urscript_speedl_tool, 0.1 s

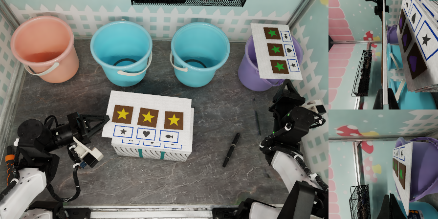R 427 648 398, 27 2 96, -1 100 -1, 0. L -145 656 263, 91 0 41, -1 100 0, 3. Camera 873, 4 91 42, 100 -5 0

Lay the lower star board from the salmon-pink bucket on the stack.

speedl(in_tool([0.000, 0.000, 0.000, 0.00, 0.00, 0.00]), a=5) # right
rq_move(255) # right
speedl(in_tool([-0.004, 0.018, 0.002, 0.01, -0.02, 0.01]), a=5) # left
rq_move(255) # left
